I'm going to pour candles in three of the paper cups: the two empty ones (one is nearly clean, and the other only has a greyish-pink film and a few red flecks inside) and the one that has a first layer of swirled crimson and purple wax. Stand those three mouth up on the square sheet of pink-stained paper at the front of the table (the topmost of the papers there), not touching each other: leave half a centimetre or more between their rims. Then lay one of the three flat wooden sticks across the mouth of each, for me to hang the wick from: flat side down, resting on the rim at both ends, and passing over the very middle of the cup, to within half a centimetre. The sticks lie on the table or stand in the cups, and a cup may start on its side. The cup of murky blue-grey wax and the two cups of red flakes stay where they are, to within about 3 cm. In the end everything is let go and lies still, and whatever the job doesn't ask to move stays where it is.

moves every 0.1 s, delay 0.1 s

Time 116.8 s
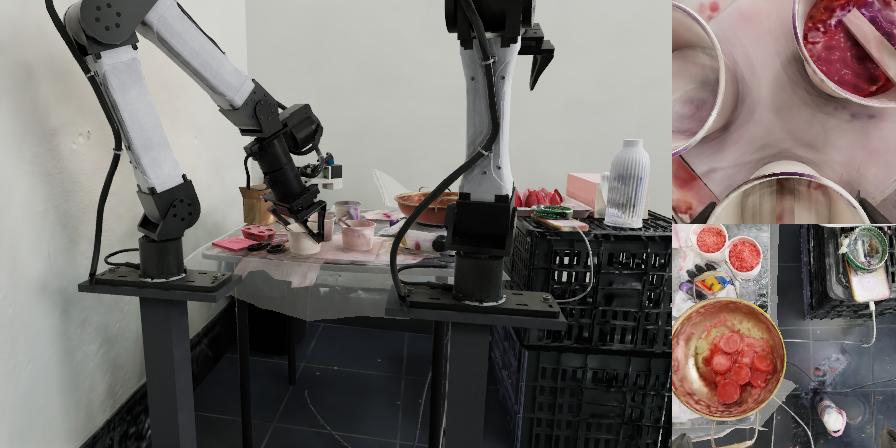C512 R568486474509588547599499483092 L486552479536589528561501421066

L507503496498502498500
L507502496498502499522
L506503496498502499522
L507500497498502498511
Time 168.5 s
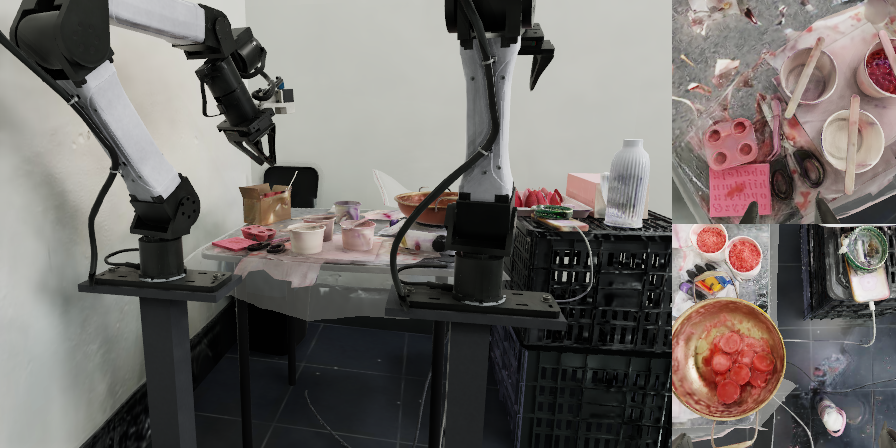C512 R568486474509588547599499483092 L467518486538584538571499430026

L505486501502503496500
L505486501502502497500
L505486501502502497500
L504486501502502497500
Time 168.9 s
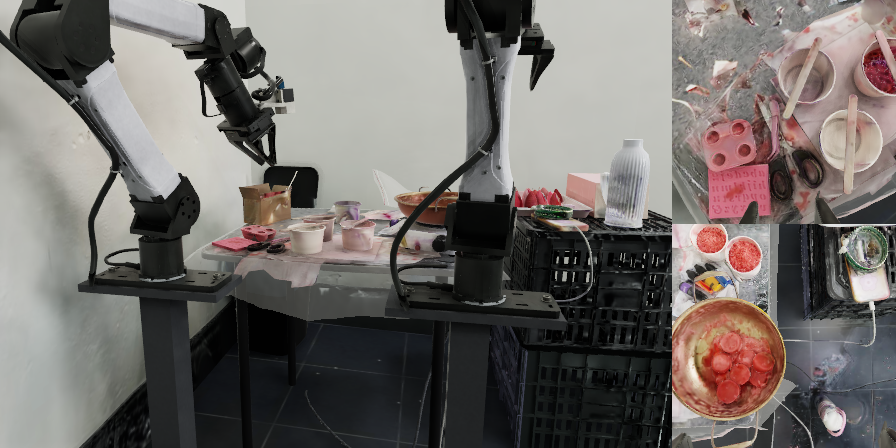C512 R568486474509588547599499483092 L467518486539584537571499429026

L504486501502502497500
L505486501502502497500
L505486501502502497500
L505486501502502497500
L505486501502502497500
L505486501502502497500
L504489500502502497500
L503494499
L501497499
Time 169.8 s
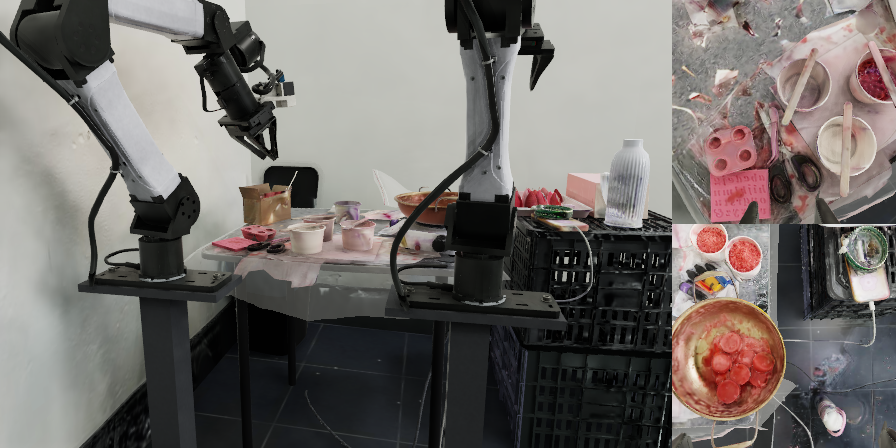C512 R568486474509588547599499483092 L468515487541583538570498429026

L501497499
L500497499
L500497500
L500497500
L500497500
L500497500
L500497500
L500498500
hold
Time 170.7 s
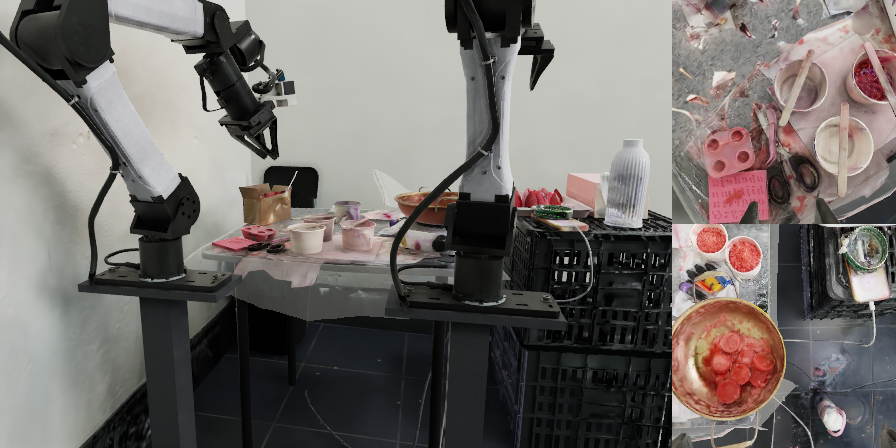C512 R568486474509588547599499483092 L468515486542582538569498428026

hold
hold
hold
hold
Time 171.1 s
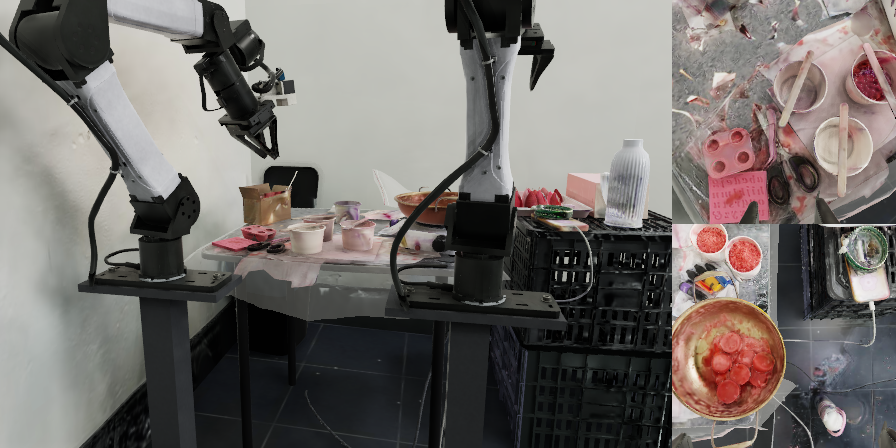C512 R568486474509588547599499483092 L468515486542582538569498428026

hold
hold
hold
hold
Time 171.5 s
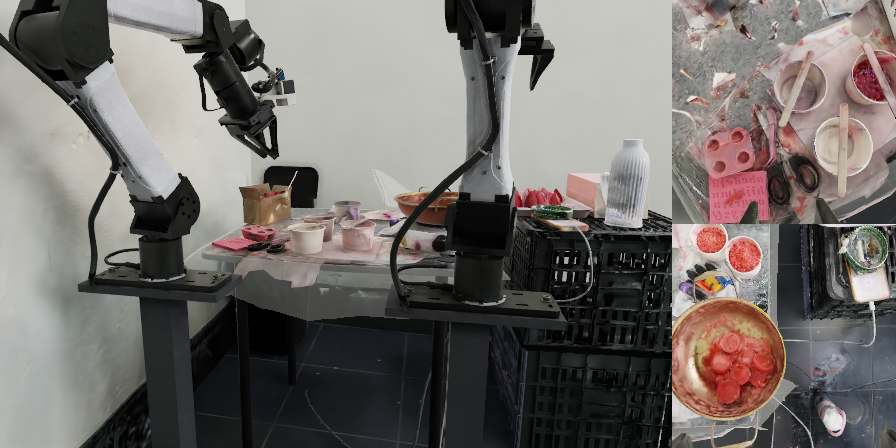C512 R568486474509588547599499483092 L468514486542582538569498428026

hold
hold
hold
hold
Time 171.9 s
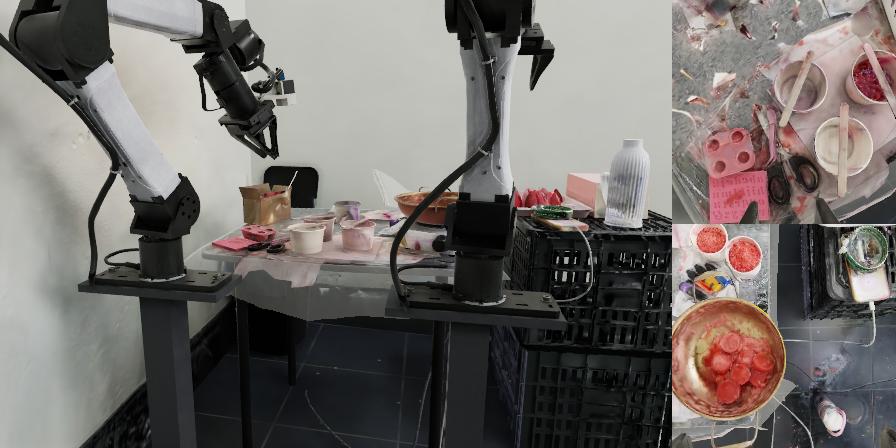C512 R568486474509588547599499483092 L468514486542582538569498428026

done
